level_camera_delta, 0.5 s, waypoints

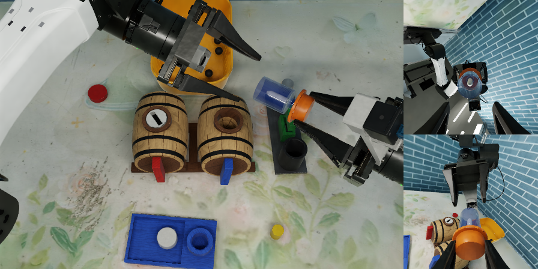R 130 435 256, -84 5 55, 49 -37 79, 34. L 46 418 299, 89 31 -34, 46 -48 75, 53. Camera 730, 0 89 46, 100 0 0

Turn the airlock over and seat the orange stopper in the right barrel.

R500498501501500500466 L506504505499500501499
